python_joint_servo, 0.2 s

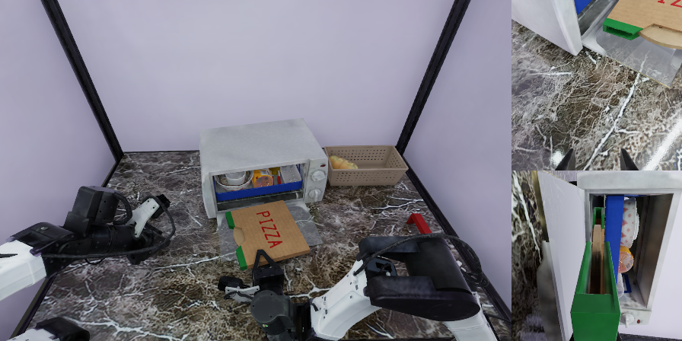R joints 86 128 56 56 73 -74, 207 11 78, 98 18 -8, 9 -1 100, 15. L joints -23 52 34 -29 15 17, 232 253 127, 50 -50 -71, -71 -70 0, 34. Camera -159 22 684, 75 0 -66, -2 -100 -2
right.servo_j([1.497, 2.234, 0.972, 0.981, 1.269, -1.290])
right.gripper.move(0.015)
left.servo_j([-0.402, 0.908, 0.588, -0.498, 0.268, 0.296])
left.gripper.move(0.034)

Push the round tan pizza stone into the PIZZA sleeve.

right.servo_j([1.498, 2.232, 0.974, 0.936, 1.288, -1.283])
right.gripper.move(0.000)
